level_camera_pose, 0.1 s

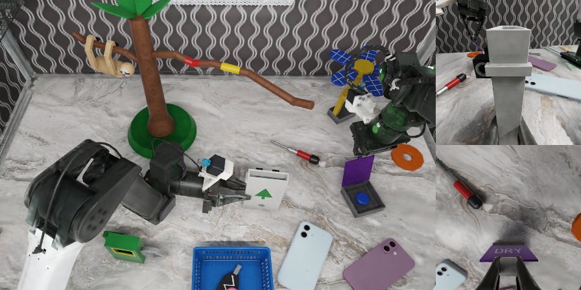R 323 606 408, -5 99 16, 96 0 26, 18. L 67 656 329, 99 7 -12, -12 1 -99, 20. Camera 714, 1 82 57, 100 -1 0
R581651352495599516596500526018 L517664332599507488488501401020

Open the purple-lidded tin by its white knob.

R581651352495599517596500527008 L517664332599507488488501401000
